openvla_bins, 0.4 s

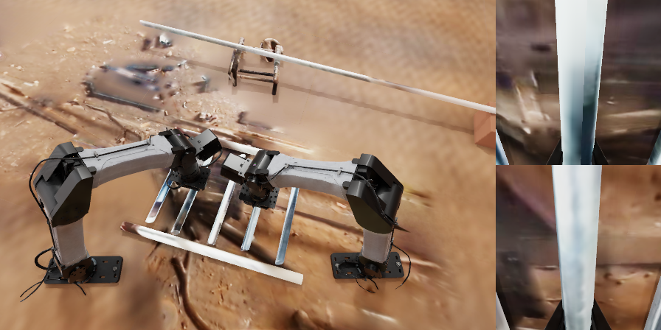R 33 113 870, 1 41 91, 96 25 -13, 22. L -163 65 893, -1 44 90, 96 26 -12, 22. Camera 864, 2 -47 -88

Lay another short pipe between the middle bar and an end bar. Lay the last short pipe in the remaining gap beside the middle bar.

128 132 136 128 128 128 0 128 132 134 129 128 128 0
